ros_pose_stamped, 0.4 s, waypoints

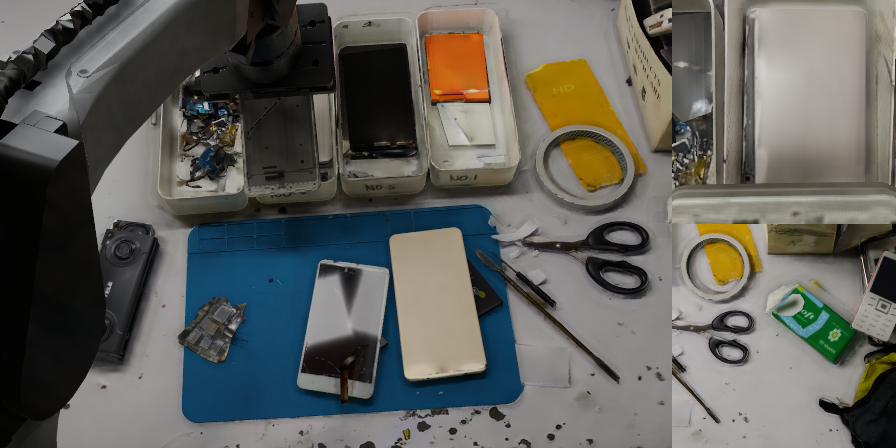R 272 -277 322, 48 0 -87, 0 -100 0, 93. L 462 91 107, 38 3 -92, 8 -100 0, 63. Camera -4 5 704, 48 4 -88, 1 -100 -4
right_pose: {position: {x: 0.2720, y: -0.2770, z: 0.3219}, orientation: {x: 0.968, y: 0.001, z: 0.250, w: 0.001}}
right_gripper: {position: 0.0932}
left_pose: {position: {x: 0.4622, y: 0.0911, z: 0.1069}, orientation: {x: -0.980, y: -0.038, z: -0.194, w: 0.010}}
left_gripper: {position: 0.0625}

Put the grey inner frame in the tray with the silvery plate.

right_pose: {position: {x: 0.2720, y: -0.2770, z: 0.3220}, orientation: {x: 0.968, y: 0.001, z: 0.251, w: 0.001}}
left_pose: {position: {x: 0.4769, y: 0.0900, z: 0.1186}, orientation: {x: -0.974, y: -0.027, z: -0.223, w: 0.015}}
left_gripper: {position: 0.0514}
